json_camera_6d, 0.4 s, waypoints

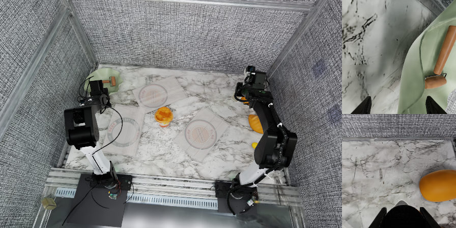R 373 -138 997, 5 -29 96, 99 10 -3, 39. L -385 -95 1105, -17 -16 97, -18 -96 -19, 65. Camera 983, 2 -48 -87
{"right": {"position": [0.373, -0.138, 0.997], "rotation": [0.084, -0.953, -0.292, 0.995, 0.096, -0.028], "gripper": 0.039}, "left": {"position": [-0.385, -0.095, 1.105], "rotation": [-0.969, 0.209, -0.135, -0.181, -0.964, -0.193], "gripper": 0.065}}

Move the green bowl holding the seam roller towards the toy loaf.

{"right": {"position": [0.373, -0.138, 0.997], "rotation": [0.084, -0.953, -0.292, 0.995, 0.096, -0.028], "gripper": 0.000}, "left": {"position": [-0.387, -0.103, 1.109], "rotation": [-0.969, 0.209, -0.135, -0.179, -0.962, -0.206], "gripper": 0.066}}
